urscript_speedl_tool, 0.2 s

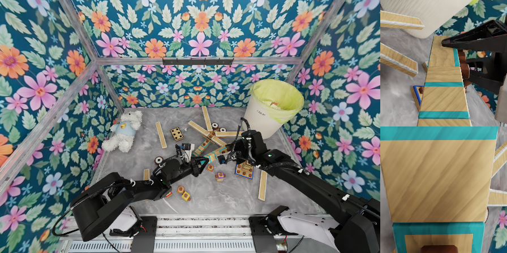R 195 636 358, -38 72 58, -31 -69 65, 31. L 71 626 296, 86 11 50, 42 -70 -58, 30. Camera 799, 0 78 62, 100 0 0

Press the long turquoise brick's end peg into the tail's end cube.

speedl(in_tool([0.002, -0.001, 0.000, 0.00, 0.02, 0.02]), a=5) # right
rq_move(255) # right
speedl(in_tool([0.043, 0.035, -0.002, -0.24, -0.16, -0.01]), a=5) # left
rq_move(255) # left
